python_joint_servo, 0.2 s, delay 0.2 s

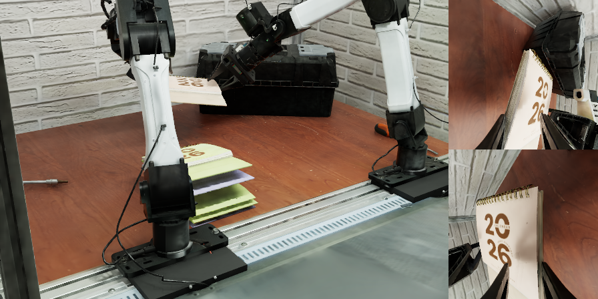R joints 21 106 76 -13 -18 61, 455 -72 149, 53 54 -65, -30 -60 -74, 39. L joints -16 123 105 -32 35 -40, 504 57 169, 35 -70 -62, 2 -66 75, 39. Camera -753 683 563, 77 -50 -39, -54 -84 1
right.servo_j([0.374, 1.851, 1.329, -0.229, -0.309, 1.071])
right.gripper.move(0.039)
left.servo_j([-0.285, 2.140, 1.830, -0.550, 0.608, -0.694])
left.gripper.move(0.039)

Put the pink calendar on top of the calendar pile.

right.servo_j([0.624, 1.603, 1.181, -0.217, -0.334, 1.140])
right.gripper.move(0.038)
left.servo_j([-0.224, 1.593, 1.208, -0.547, 0.705, -0.692])
left.gripper.move(0.038)
